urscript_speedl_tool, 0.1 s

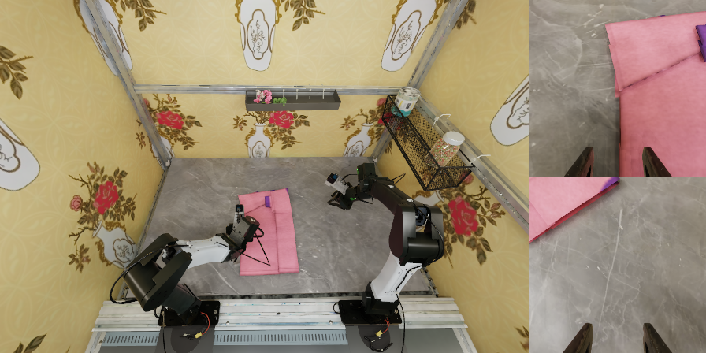R 292 784 530, -52 79 32, 55 2 84, 40. L -102 831 428, -5 66 75, 100 3 5, 39. Camera 877, 0 77 64, 100 0 0

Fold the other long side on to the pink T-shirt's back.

speedl(in_tool([0.000, 0.000, 0.000, 0.00, 0.00, 0.00]), a=5) # right
rq_move(142) # right
speedl(in_tool([-0.003, 0.007, 0.051, 0.03, -0.03, -0.06]), a=5) # left
rq_move(143) # left
